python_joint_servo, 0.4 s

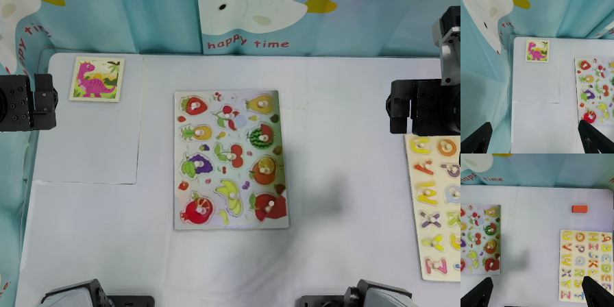R joints -13 76 97 -83 -7 -13, 275 -271 309, 47 3 -88, 3 -100 -1, 94. L joints 14 77 99 -83 6 11, 278 281 321, 50 2 -86, 2 -100 -1, 94. Camera 9 -1 868, 33 0 -94, 0 -100 0
right.servo_j([-0.227, 1.331, 1.693, -1.457, -0.128, -0.227])
right.gripper.move(0.094)
left.servo_j([0.250, 1.338, 1.729, -1.446, 0.105, 0.197])
left.gripper.move(0.094)

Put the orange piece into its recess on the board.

finish()
